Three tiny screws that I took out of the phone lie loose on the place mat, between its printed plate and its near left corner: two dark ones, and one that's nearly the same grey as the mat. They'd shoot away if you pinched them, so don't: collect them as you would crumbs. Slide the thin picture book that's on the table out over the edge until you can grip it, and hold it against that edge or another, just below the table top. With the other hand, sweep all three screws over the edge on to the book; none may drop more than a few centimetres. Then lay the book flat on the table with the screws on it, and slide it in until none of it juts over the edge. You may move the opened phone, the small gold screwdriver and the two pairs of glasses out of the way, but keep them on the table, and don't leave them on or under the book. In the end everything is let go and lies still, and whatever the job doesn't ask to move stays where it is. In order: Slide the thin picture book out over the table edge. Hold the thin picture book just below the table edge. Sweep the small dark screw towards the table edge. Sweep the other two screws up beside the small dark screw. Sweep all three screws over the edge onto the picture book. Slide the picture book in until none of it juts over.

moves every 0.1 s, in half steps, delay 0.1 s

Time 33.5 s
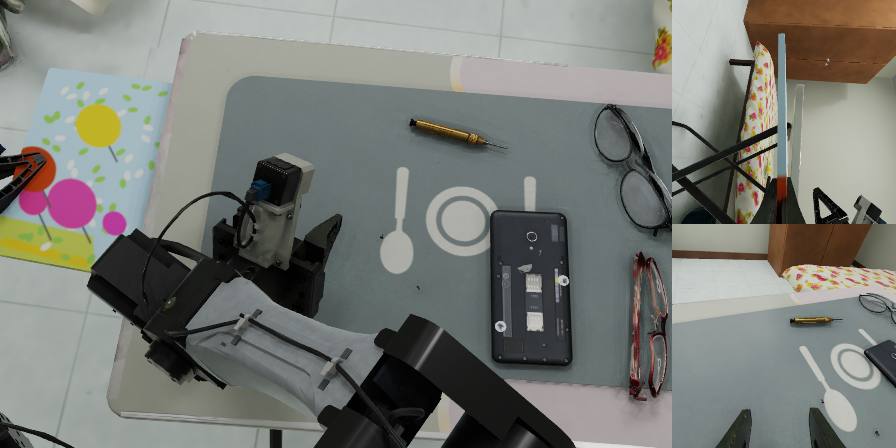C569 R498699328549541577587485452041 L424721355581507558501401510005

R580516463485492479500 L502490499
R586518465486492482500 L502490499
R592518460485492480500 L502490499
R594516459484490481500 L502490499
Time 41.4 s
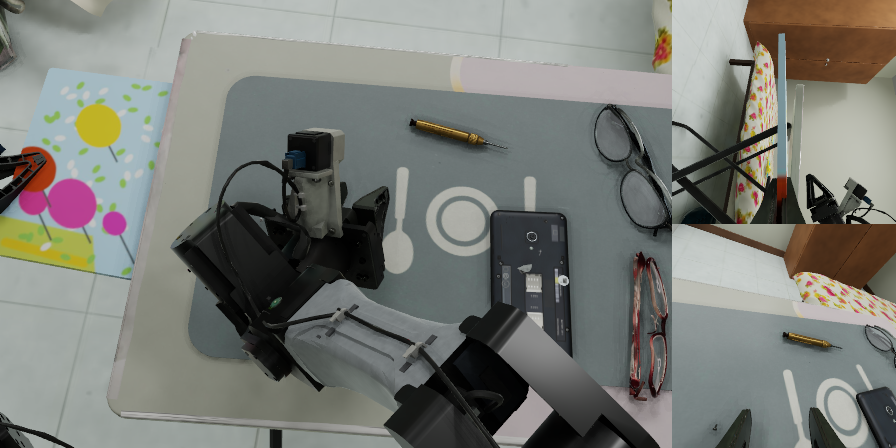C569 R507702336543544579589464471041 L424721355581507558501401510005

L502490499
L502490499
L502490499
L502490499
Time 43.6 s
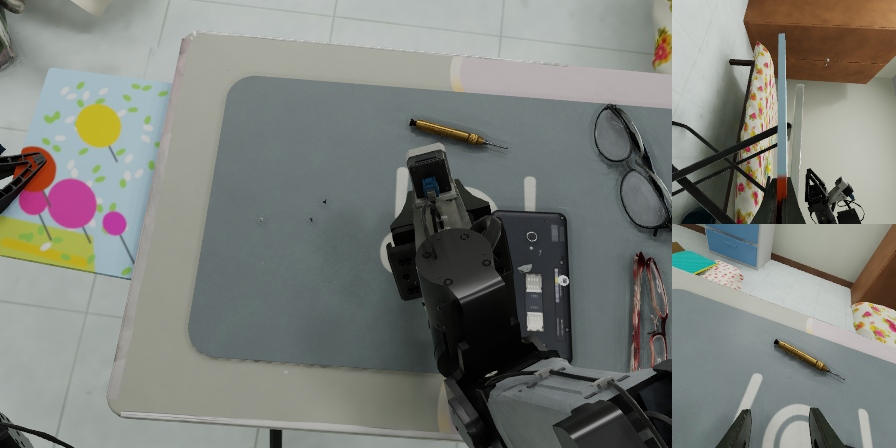C569 R522701336494543590596479516041 L424721355581507558501401510005

R477514512 L502490499
R473512514 L502490499
R472510515 L502490499
R474510515 L502490499
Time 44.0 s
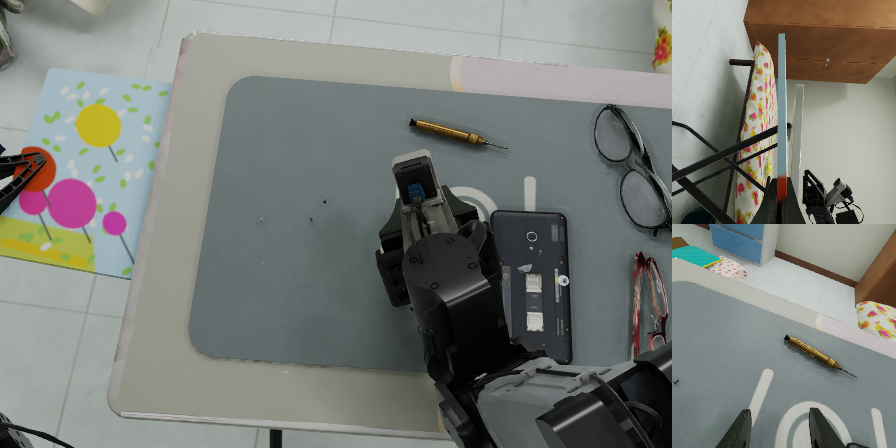C569 R519703335493544590596479518041 L424721355581507558501401510005

R480508515 L502490499
R487506514 L502490499
R488504513 L502490499
R488504513 L502490499
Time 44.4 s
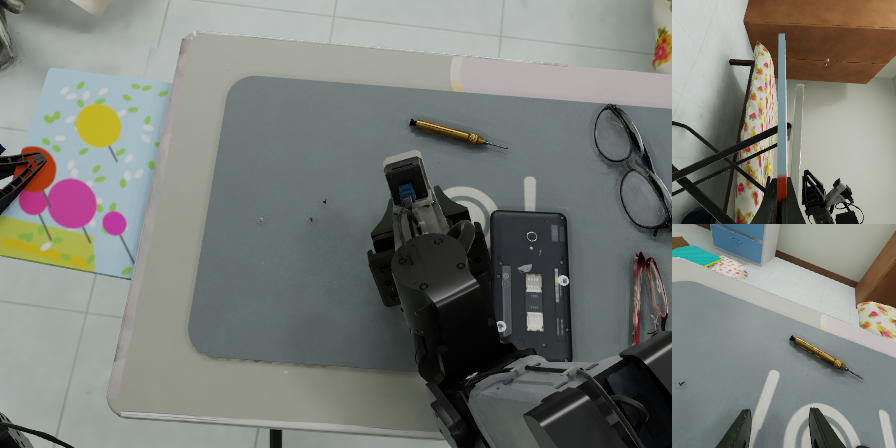C569 R519704335493544590596478518041 L424721355581507558501401510005

R487504514 L502490499
R488504513 L502490499
R491504509 L502490499
R496502505 L502490499
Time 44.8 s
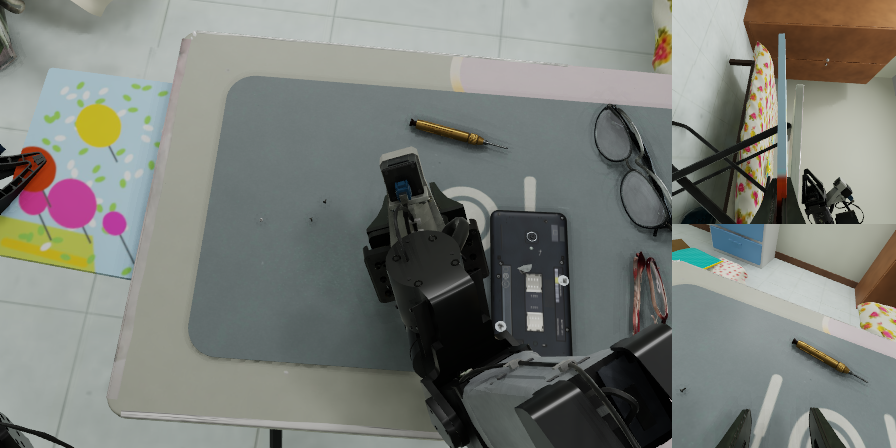C569 R517704336493543590596479517041 L424721355581507558501401510005

R497502504 L502490499
L502490499
L502490499
L502490499
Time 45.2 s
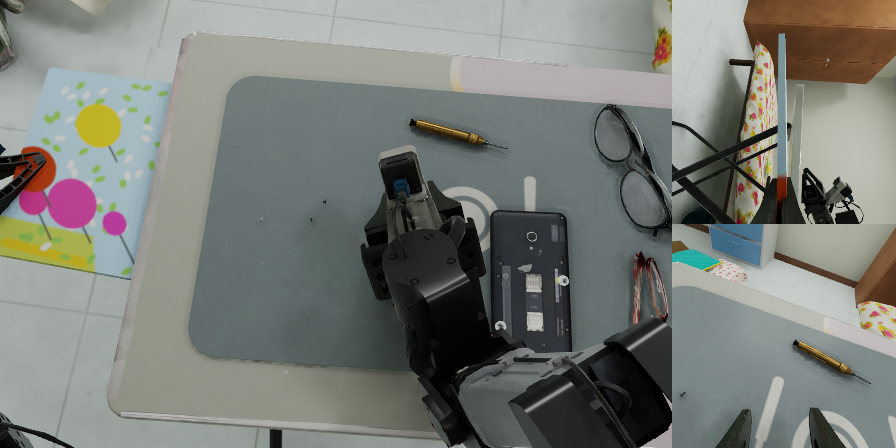C569 R517704337493543590597480517041 L424721355581507558501401510005

L502490499
L502490499
R493516508 L502490499
R489532517 L502490499
R481542519 L502490499
R477540516 L502490499
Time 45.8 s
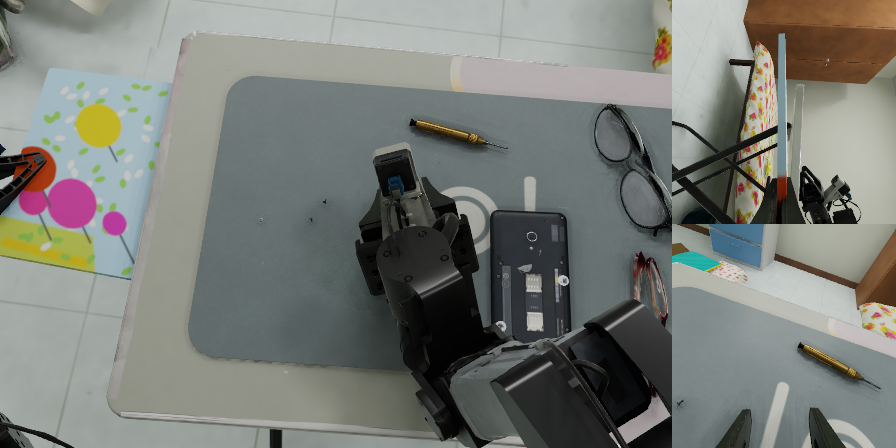C569 R516707339493542590597480517041 L424721355581507558501401510005

R469528514 L502490499
R466522513 L502490499
R462518506 L502490499
R462518499 L502490499
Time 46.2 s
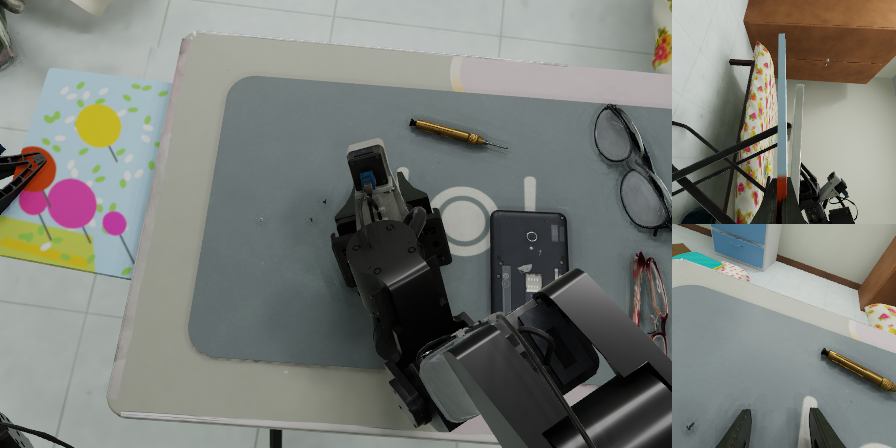C569 R509711343493540591597481517041 L424721355581507558501401510005

R457516495495500494500 L502490499
R453514497495500489500 L502490499
R452514498494500485500 L502490499
R452512498494502483500 L502490499
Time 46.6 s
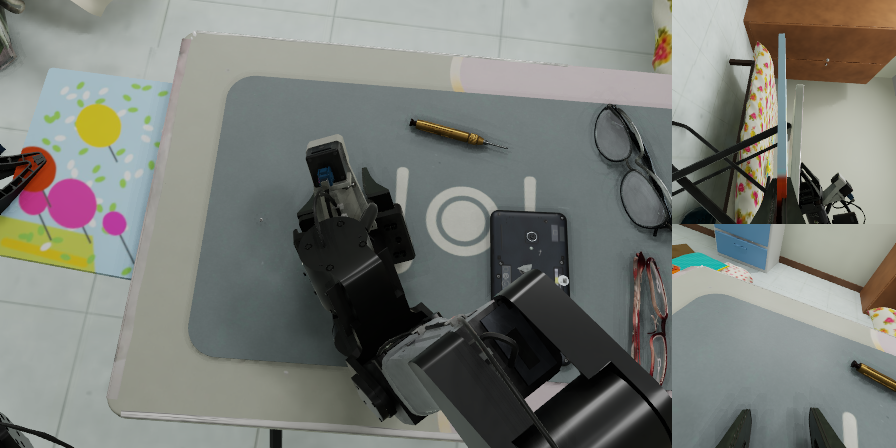C569 R501711343493541591596478517041 L424721355581507558501401510005

R454512499495502482500 L502490499
R454512499495502482500 L502490499
R457512500495502482500 L502490499
R454512499494502480500 L502490499
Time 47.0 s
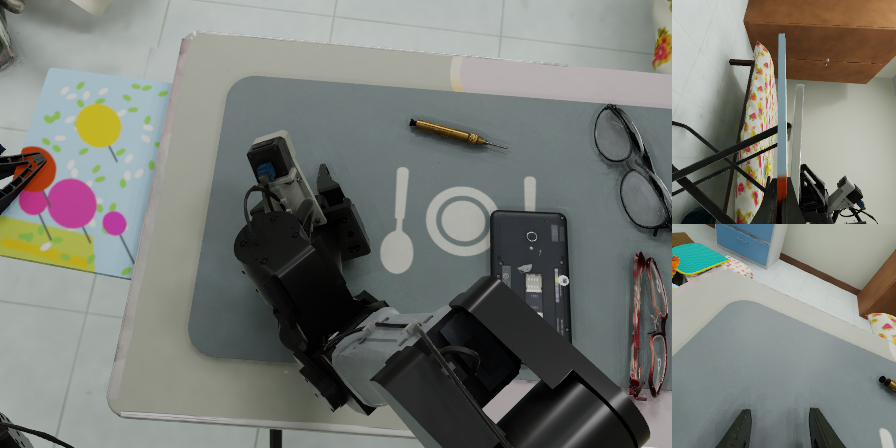C569 R490710344497543590594470518041 L424721355581507558501401510005

R454510499496504479500 L502490499
R454512499497508481500 L502490499
R460514500497508486500 L502490499
R464514500497508490500 L502490499
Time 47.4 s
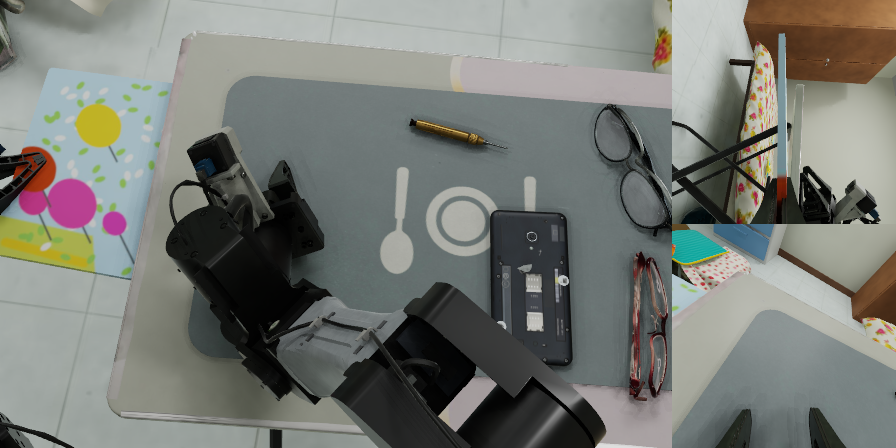C569 R481710345501544590591463517041 L424721355581507558501401510005

R471516501497506495500 L502490499
R473516500498506496500 L502490499
R477518498 L502490499
R477520498 L502490499
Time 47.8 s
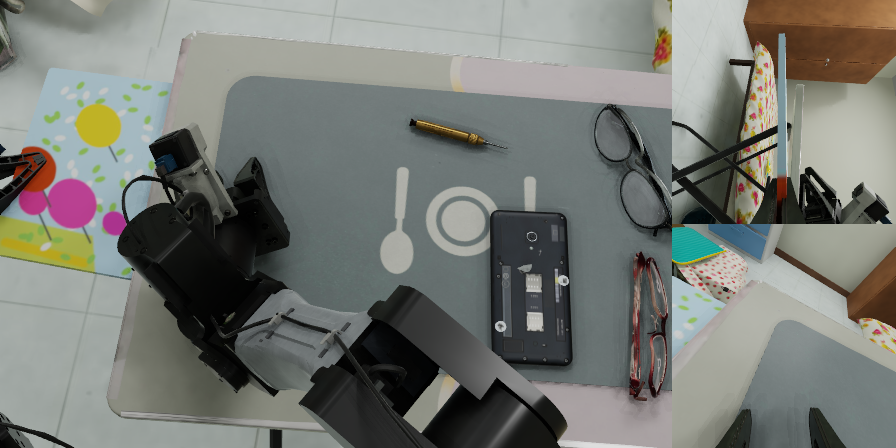C569 R475710346505543590591461514041 L424721355581507558501401510005

R473520500495500498500 L502490499
R467520501496500500500 L502490499
R454518503498500514500 L502490499
R444522504501500529500 L502490499
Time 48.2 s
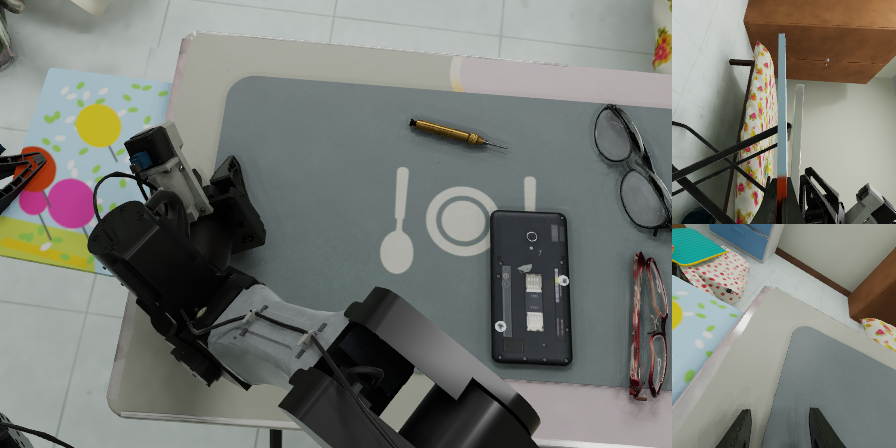C569 R469710347505543590592462513041 L424721355581507558501401510005

R435522504500500531500 L502490499
R424522505499498530500 L502490499
R420508505496498518500 L502490499
R419494503496498509500 L502490499
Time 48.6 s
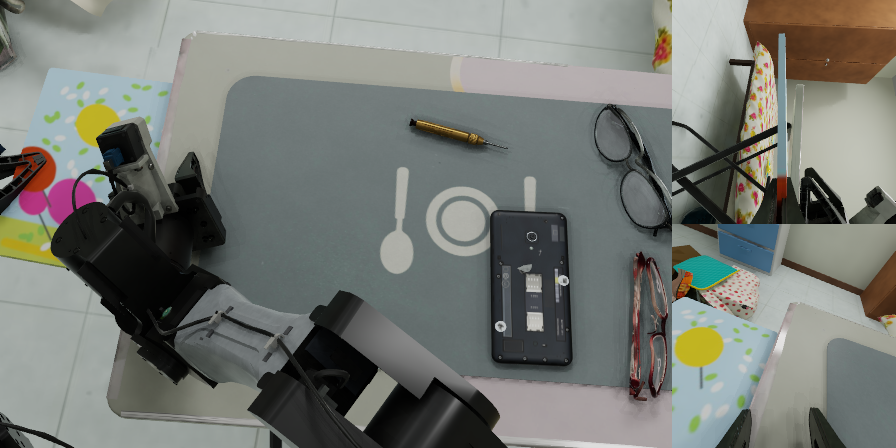C569 R458711348499541591596476512041 L424721355581507558501401510005

R454458501496498506500 L502490499
R489436497 L502490499
R512442496 L502490499
R528430481503498505500 L498490501
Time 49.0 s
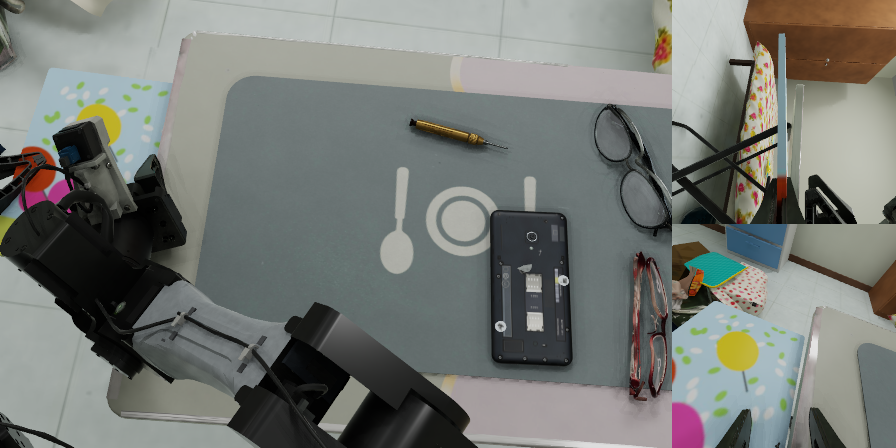C569 R450710347498544590596476514041 L424721355581507558501401510005

R549426464504498507500 L496490500
R557442457503496505500 L494490501
R556454456 L491490500504498495496
R552466453498494501500 L488490499504498495496
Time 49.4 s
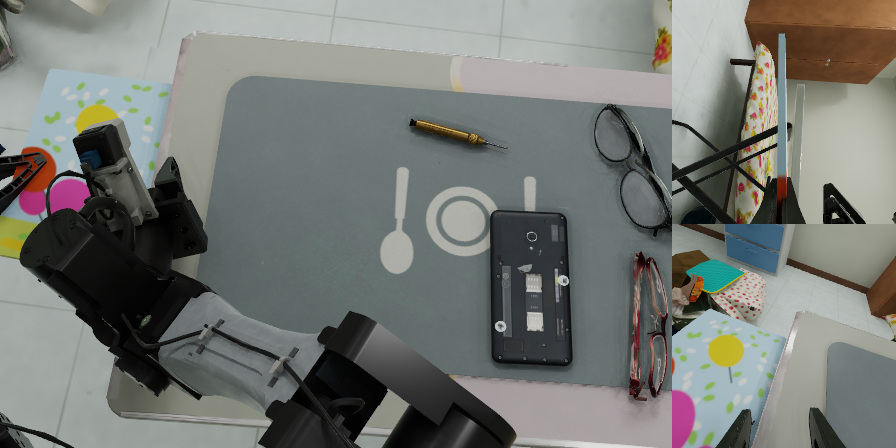C569 R458702342497542591597479513041 L424721355581508558501401511005

R547472456497494499500 L487490500506498495496
R535470462500494500500 L487490500506496495496
R527470468501492502500 L483490502506496495496
R524474472500494500500 L479490504506494495496
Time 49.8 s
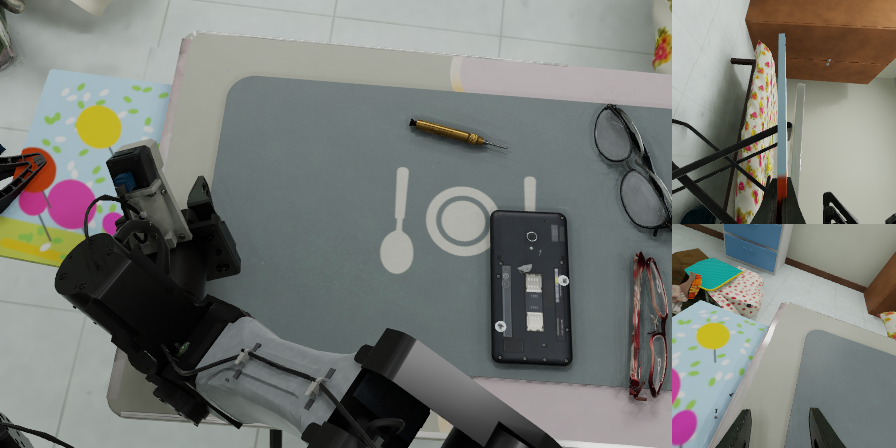C569 R464701337496542591597479514041 L424721355581508558501401511005

R523478475498494501500 L477490503506494495496
R518478477500494500500 L475490504506494495496
R515478481500494500500 L475490504506494495496
R509480486500494500500 L471490506506492495496
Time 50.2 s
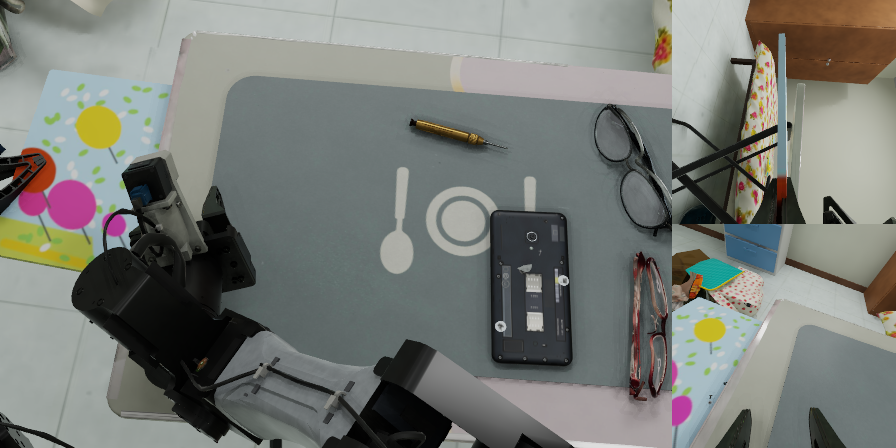C569 R467700334496542591597479515041 L424720355581508558501401512005

R506480490 L468492507506492495496
R504482491 L466492508504492494496
R504482491 L463492508504490494496
R504482491 L463492510506490495496
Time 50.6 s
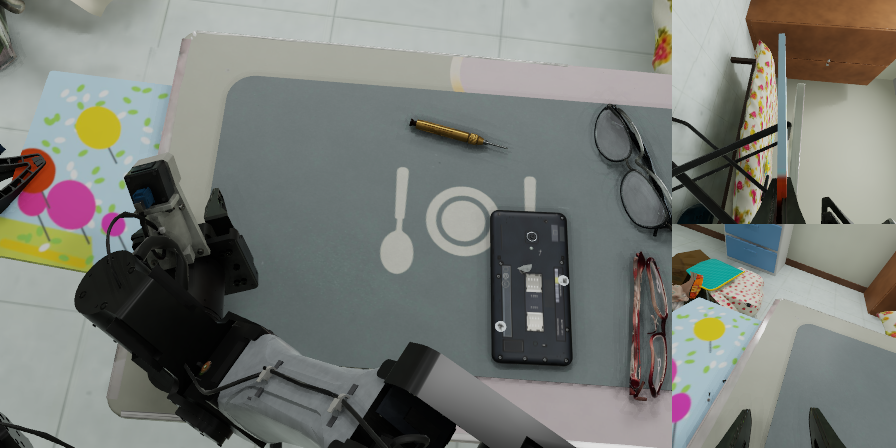C569 R467700334495542591597479515041 L424720354581508558500401513005

R502484495 L463492510506490495496
R500492496 L464492509506492495496
R501500497 L467492510506492495496
R502504499 L465492511507492496496
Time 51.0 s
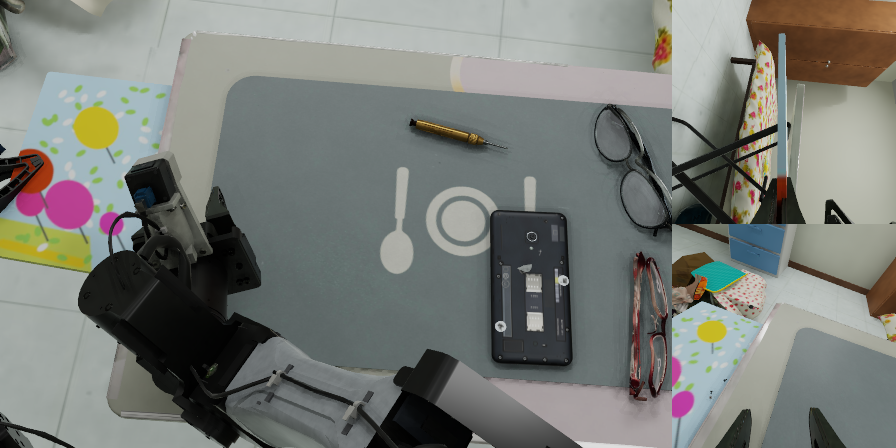C569 R467697333493542591596479517041 L424720354581508558500401514005

L465492511508492498496
L472490507507494496496
L487490505507496496496
L496492502507498496496
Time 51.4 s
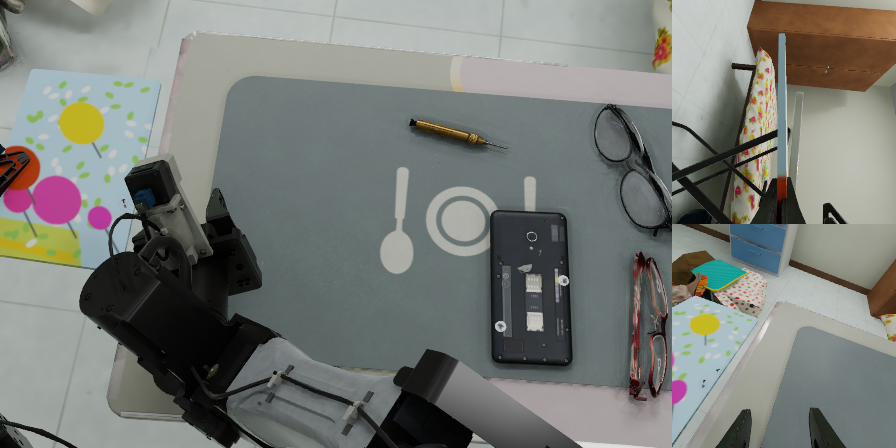C569 R467697333493542590596479517041 L420721356579508561500401513005

L498490501506500495496
L500488500504500494496
L500488500504500494496
L498488501506500495496
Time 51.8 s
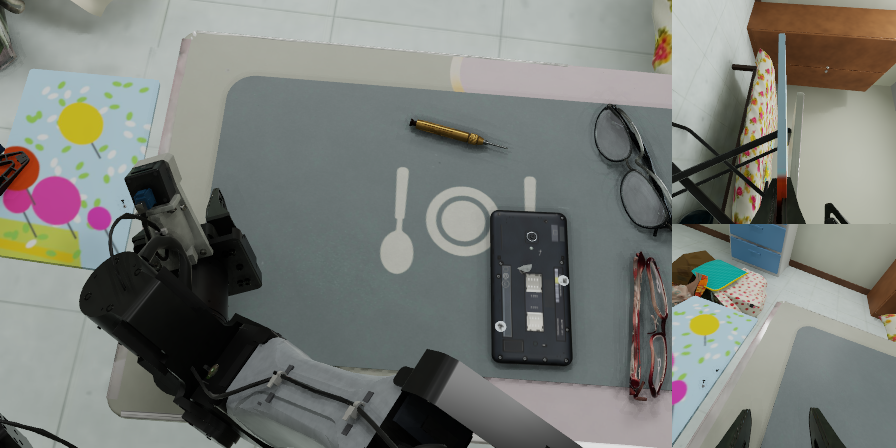C569 R467698333493542590596479517041 L420721356579508561500401513005

L498488501506498495496
L498488501504500495496
L500488500504500494496
L501488502504500494496
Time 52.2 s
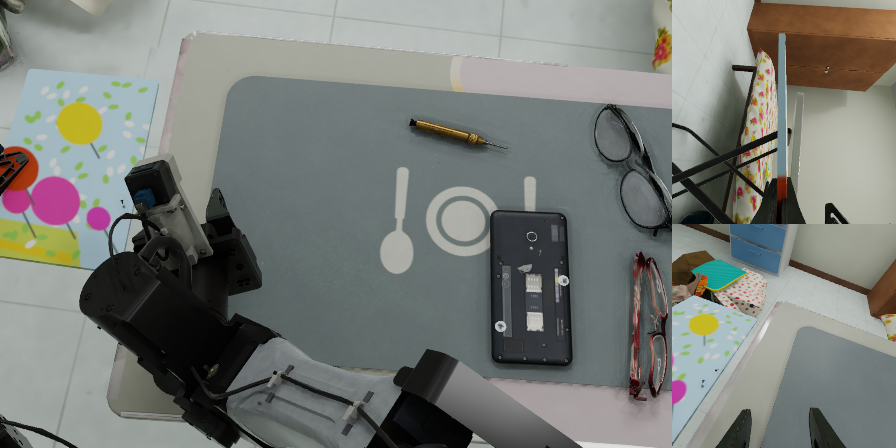C569 R467697333493542590596479517041 L420721356579508561500401513005

L499488503506500495496
L501488502504500494496
L502488499504500494496
L502490499504500494496
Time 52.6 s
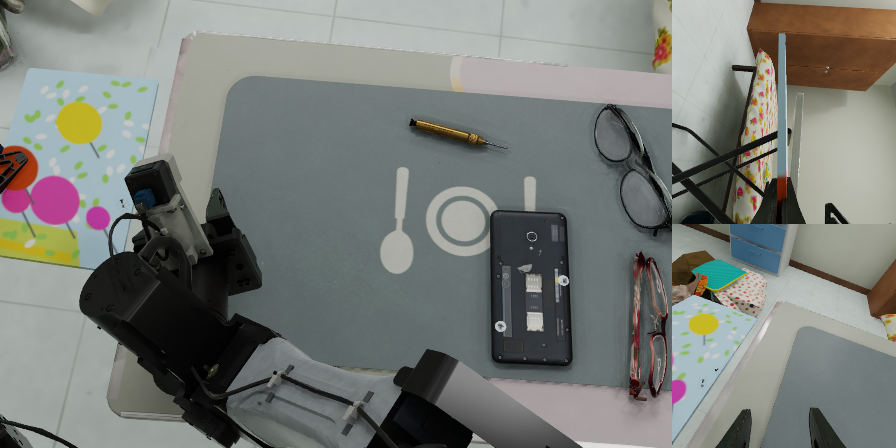C569 R467697333493542590596479517041 L419721356579508561500401512005

L501488502504500495496
L501488502504500495496
L501488502504500494496
L501488502504500494496
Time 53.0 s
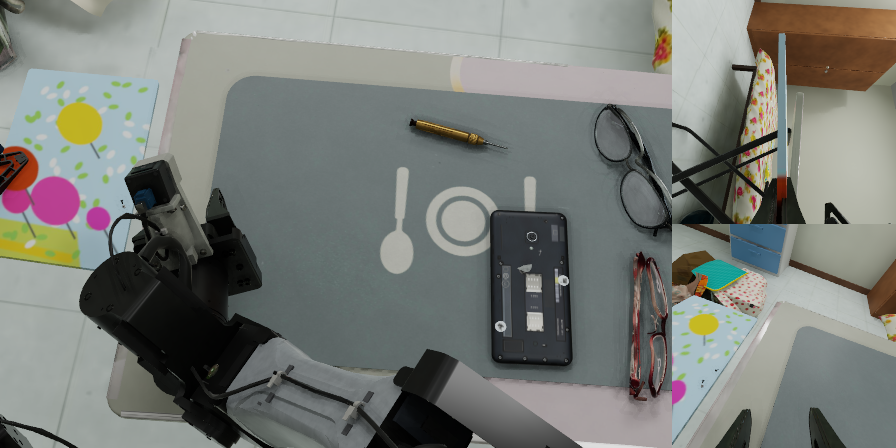C569 R467697333493542590596479517041 L420721356579508561500401513005

R515496494495498498500 L498474501504498494496
R529494490488496499500 L498460501504498495496
R549486482481490498500 L498440501504498495496
R562480481476488501500 L496420502506498495496
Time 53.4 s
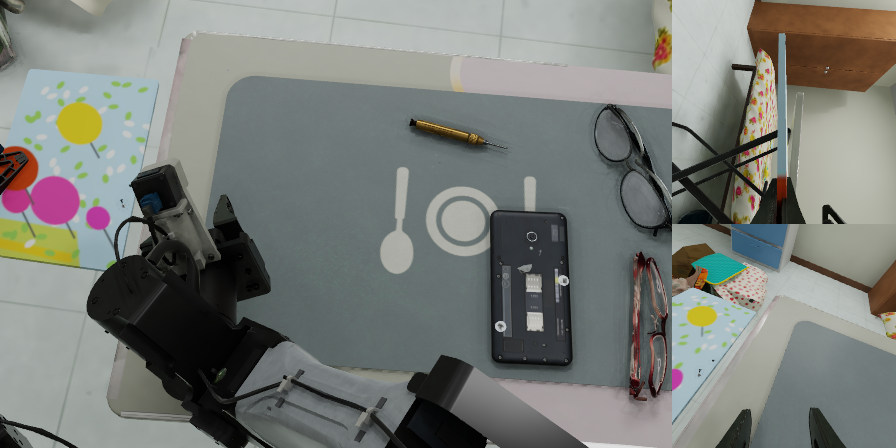C569 R470697330493546589595478520041 L420720355579508561499401514005

R573480480471486501500 L493416504507498496496
R571484477470484502500 L496424500506498495496
R545494482476484501500 L498444496504498494496
R543496478474482502500 L500460496504498494496
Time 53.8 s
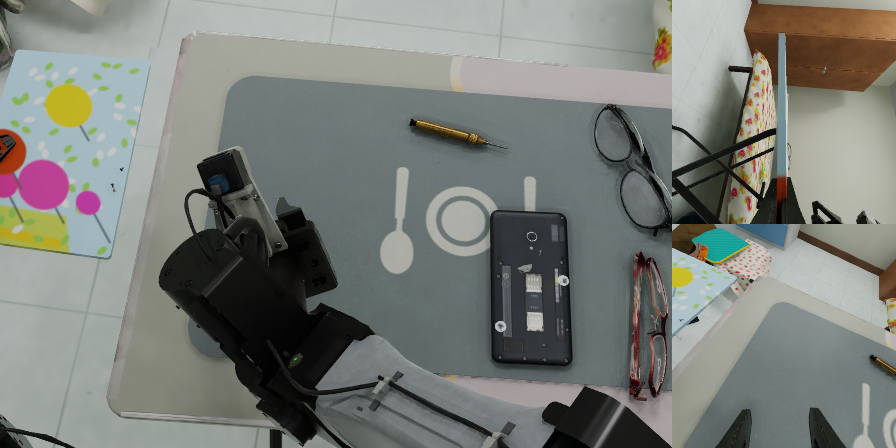C569 R484692328490557581595480526041 L419712356578508561500401512005

R552500474470480499500 L500468496504498494496
R545500479475484499500 L500470496504498494496
R544490480477484503500 L514468488506502495496
R551494472470482499500 L530468480506504495496
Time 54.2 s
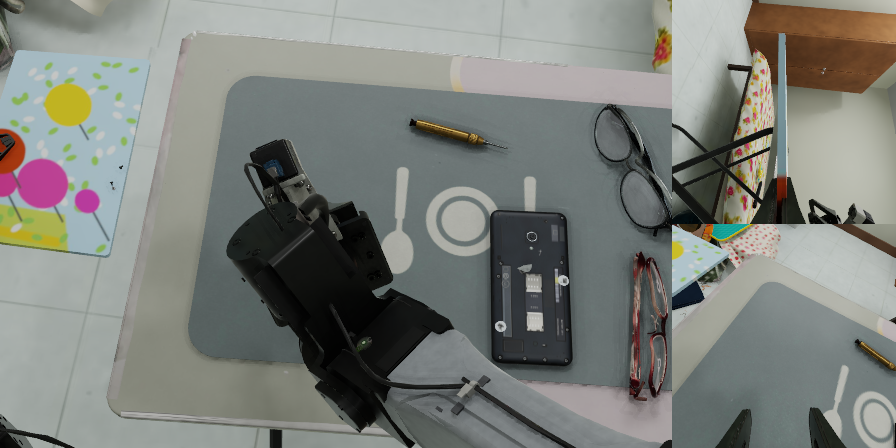C569 R494690324485568572592484535041 L420711355578508562498401515005

R544498477475484499500 L529472483507504496496
R544490480477482503500 L542476476507508496496
R551494472471480501500 L557478471510512497496
R543496478476484501500 L551478476511512499496
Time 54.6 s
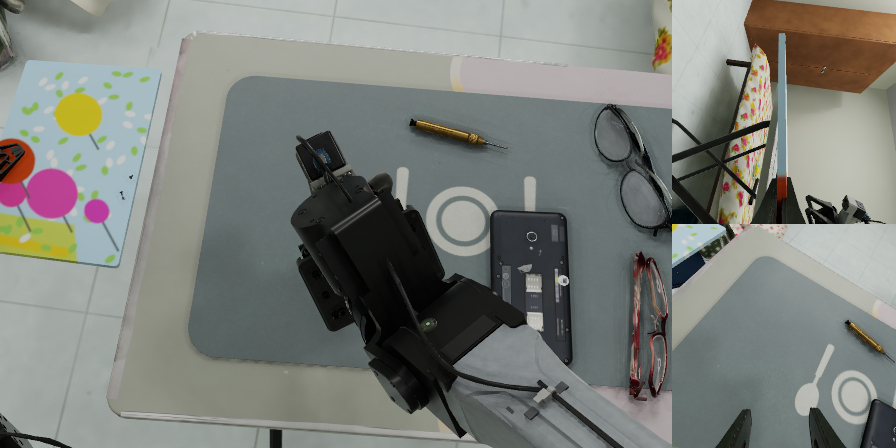C569 R504689321484577561590487541041 L424710352579508560497401516005

R539486480479482504500 L554478474511512499496
R544484477474480502500 L559478470513512500496
R536480486481482503500 L552478474511512499496
R529468496486480507500 L555480472510514497496
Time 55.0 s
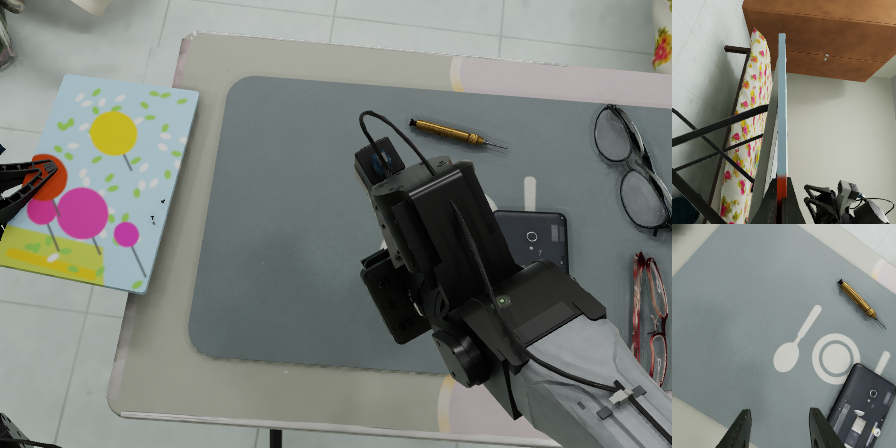C569 R516689315484586548588491546041 L432710347583508555499401516005

R536466491481480507500 L561480469510516497496
R538466492483482506500 L572480461511520499496
R526466498488482508500 L576480459513522498496
R505472504496484509500 L558492468518516500496
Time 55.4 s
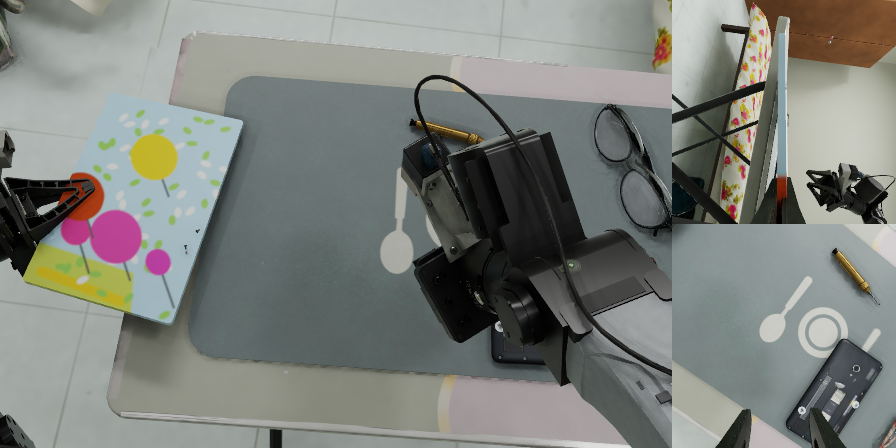C569 R525687312482592536586497551041 L442709341588508547500401517005

R493478508499488507500 L540504477521512502496
R488482508501492506500 L522512486521506502496
R490484507501496506500 L515520490518504500496
R491484509501496506500 L512524489513504498496
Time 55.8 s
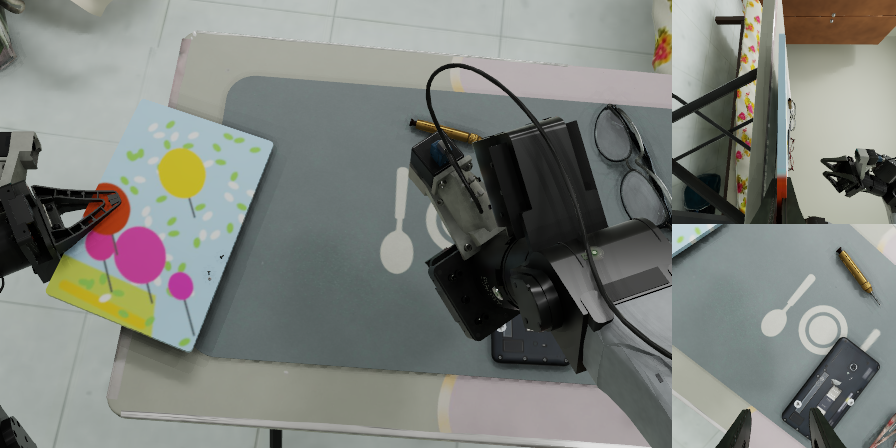C569 R526686312479592533583499555041 L447711339590507542506400505005

R491484509 L512526487511502499496
R493488508 L511520490507502501532
R496496505 L511516490504502503532
L511514490501502502520
